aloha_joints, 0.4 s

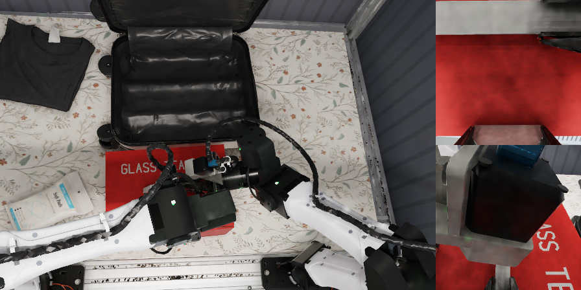R joints 35 77 34 8 -55 -28, 184 -10 163, -8 94 -32, 100 8 -2, 12. L joints -75 98 85 -76 -5 -78, 98 10 151, 9 1 -100, 7 -100 -1, 54. Camera 1 7 886, 35 -13 -93, -4 -99 12
[-1.301, 1.710, 1.481, -1.334, -0.086, -1.365, 0.58, 0.617, 1.340, 0.588, 0.148, -0.957, -0.491, 0.13]

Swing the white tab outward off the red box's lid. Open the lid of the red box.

[-1.549, 1.700, 1.413, -1.321, -0.426, -1.624, 0.13, 0.617, 1.340, 0.588, 0.148, -0.957, -0.491, 0.00]
